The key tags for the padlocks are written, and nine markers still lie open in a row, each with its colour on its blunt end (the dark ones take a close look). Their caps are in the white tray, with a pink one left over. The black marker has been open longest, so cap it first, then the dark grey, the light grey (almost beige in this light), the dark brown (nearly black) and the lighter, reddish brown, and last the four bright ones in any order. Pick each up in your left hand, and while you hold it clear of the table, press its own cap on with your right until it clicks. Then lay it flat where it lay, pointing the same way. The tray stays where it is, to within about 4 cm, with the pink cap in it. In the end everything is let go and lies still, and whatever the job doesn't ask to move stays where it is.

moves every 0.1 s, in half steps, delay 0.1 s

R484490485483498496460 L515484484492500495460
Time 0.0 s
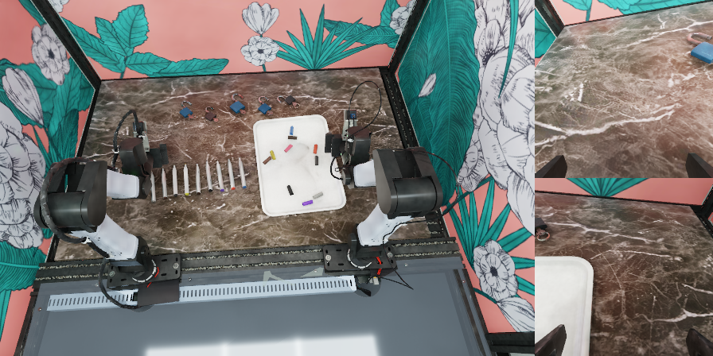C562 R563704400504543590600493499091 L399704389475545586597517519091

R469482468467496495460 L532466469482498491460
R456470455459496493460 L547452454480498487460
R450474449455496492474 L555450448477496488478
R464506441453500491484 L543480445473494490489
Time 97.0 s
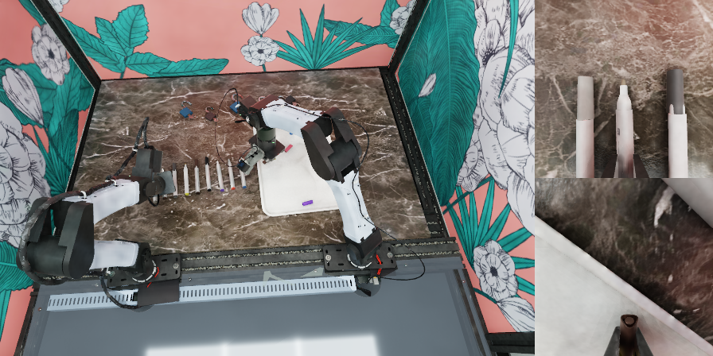C562 R498717383500600500429500571010 L414717360487586550597500524011

R500468500 L499470497
R499450502 L499452497
R496438502 L501436503
R496450502503544502490 L514430511498512492490
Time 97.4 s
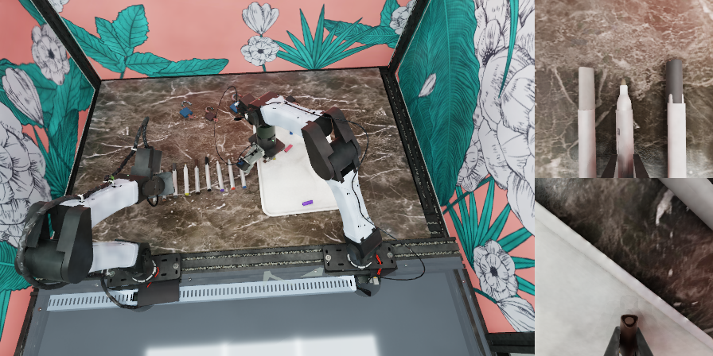C562 R499714383502600498429502571010 L414714358488588547597500524011

R499462502503590502490 L527434510492524483490
R499474502505626503490 L545446508486534477490
R497476505508644503490 L564454504486540474490
R493476507509654504490 L582462503485546471490
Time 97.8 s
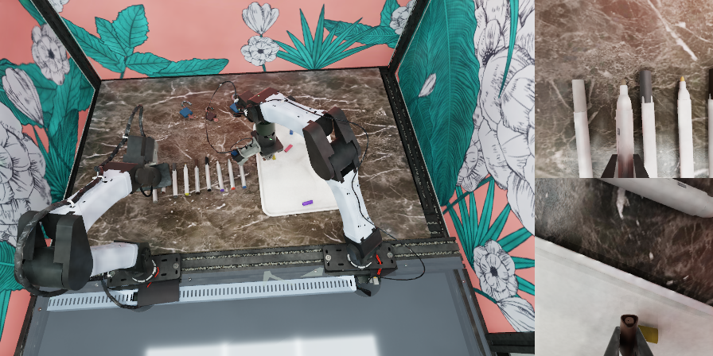C562 R500712382503600497470504595010 L419707360502590543599491514011

R493476507509660504490 L590466501486546470490
R495476508509662504490 L599466505488548466490
R495476508509662504490 L605464506491548466490
R492476509508618505490 L577468507497534475490
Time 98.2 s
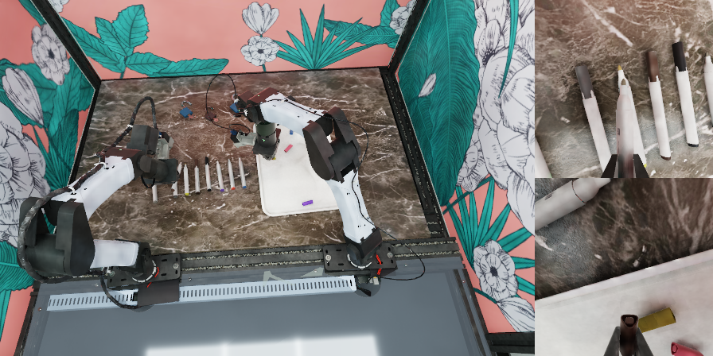C562 R501712381504600497545501589010 L432705360524592531597476495011

R492476509508616505490 L577468507499534473490
R491476511511624505490 L583466508500534471490
R489476510510600507490 L571468512501530477490
R488476511510610507490 L580466513501532472490
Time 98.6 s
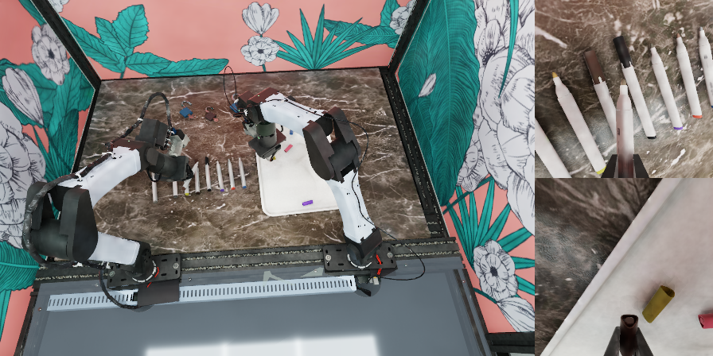C562 R501712380505600496585497552010 L443704360539589522592464483011

R490476512511624505490 L586464515502536468490
R490476512510600507490 L572468513503530473490
R490476512510610507490 L577466514503532469490
R490476512511624505490 L583464516506534466490
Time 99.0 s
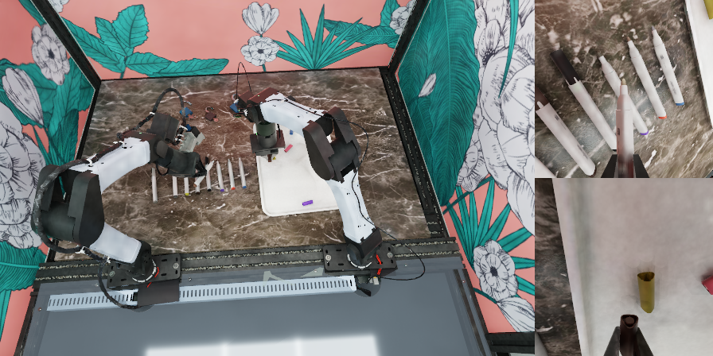C562 R501712379506600496599495509010 L451703361550585514585454475011

R486466515519606519490 L593462522506540458490
R485454516528578530490 L596462524507542452490
R481440521538554541490 L588460526509542449490
R469422537547540549490 L581460529512542448490
